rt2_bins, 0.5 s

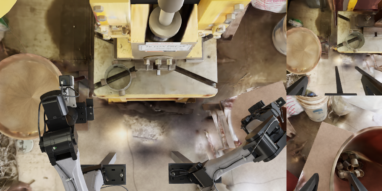R 252 -538 -120, 28 -57 -77, -81 -57 13, 52. L 275 235 316, 47 -1 -88, 1 -100 1, 92. Camera 208 35 1365, 8 -2 -100, -1 -100 2

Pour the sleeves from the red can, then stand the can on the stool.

0 128 127 119 128 127 128 115 128 128 128 128 128 128 0
